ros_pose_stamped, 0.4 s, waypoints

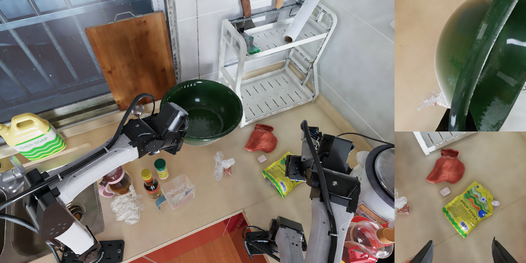R 182 -363 228, 60 -12 -79, -16 -99 3, 61. L 319 -9 208, 54 -31 -78, 67 -41 62, 13. Camera -112 -47 875, 55 -2 -83, -5 -100 -1
right_pose: {position: {x: 0.1821, y: -0.3630, z: 0.2280}, orientation: {x: 0.944, y: -0.070, z: 0.319, w: 0.041}}
right_gripper: {position: 0.0613}
left_pose: {position: {x: 0.3190, y: -0.0089, z: 0.2078}, orientation: {x: 0.821, y: 0.465, z: 0.169, w: 0.284}}
left_gripper: {position: 0.0125}

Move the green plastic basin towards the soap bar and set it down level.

right_pose: {position: {x: 0.1738, y: -0.4111, z: 0.2375}, orientation: {x: 0.931, y: -0.171, z: 0.314, w: 0.075}}
right_gripper: {position: 0.0617}
left_pose: {position: {x: 0.3223, y: -0.0064, z: 0.1529}, orientation: {x: 0.795, y: 0.496, z: 0.190, w: 0.295}}
left_gripper: {position: 0.0000}
